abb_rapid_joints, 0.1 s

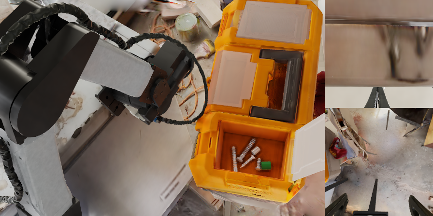R joints -13 77 98 -84 -6 -11, 276 -355 314, 47 -1 -88, -1 -100 0, 93. L joints -12 110 44 -18 -64 93, 301 403 25, 22 87 -43, -97 23 -3, 4. Camera 5 13 713, 35 31 -88, 40 -90 -16
T_ROB_R: MoveAbsJ [-13.0,76.9,98.2,-83.5,-5.6,-10.8], vmax, fine, tool0;
T_ROB_R: g_MoveTo 93.2;
T_ROB_L: MoveAbsJ [-11.5,110.1,43.5,-18.2,-64.3,93.5], vmax, fine, tool0;
T_ROB_L: g_MoveTo 4.0;

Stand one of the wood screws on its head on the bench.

T_ROB_L: MoveAbsJ [-13.1,113.0,43.1,-13.3,-72.7,96.8], vmax, fine, tool0;
T_ROB_L: g_MoveTo 0.0;
